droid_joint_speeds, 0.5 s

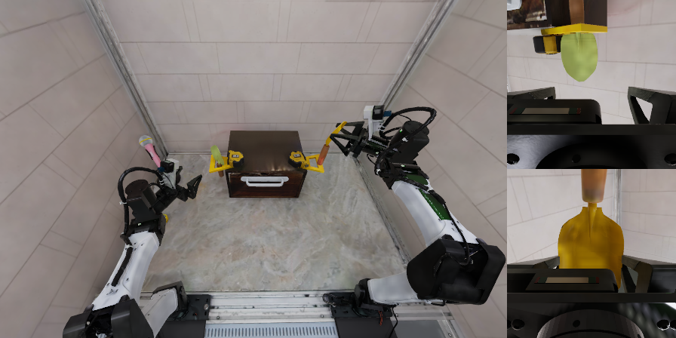R joints -9 88 78 16 -65 9, 427 -220 427, 57 82 4, -82 57 6, 67. L joints 15 63 37 19 41 6, 369 283 288, 89 -45 -10, 46 89 3, 86. Camera -51 60 811, 64 -1 -77, -1 -100 0

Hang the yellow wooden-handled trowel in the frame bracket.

[0.01, 0.18, 0.12, -0.05, 0.02, -0.06, 0.71, 0.00, 0.00, 0.00, 0.00, 0.00, 0.00, 0.07]
